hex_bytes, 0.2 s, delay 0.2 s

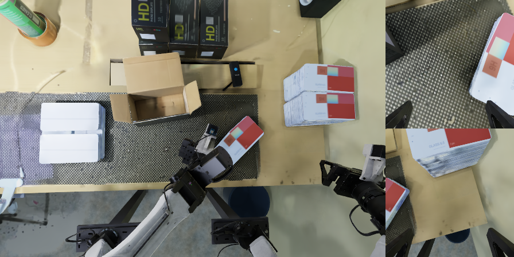R 466 554 -58, 11 88 47, 97 1 -25, 94. L 103 692 3, 25 85 46, 93 -8 -36, 94. Camera 769, 9 99 9, 100 -9 0

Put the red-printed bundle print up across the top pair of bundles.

8008008008008008000008AF8CD8BB7447CE92E000
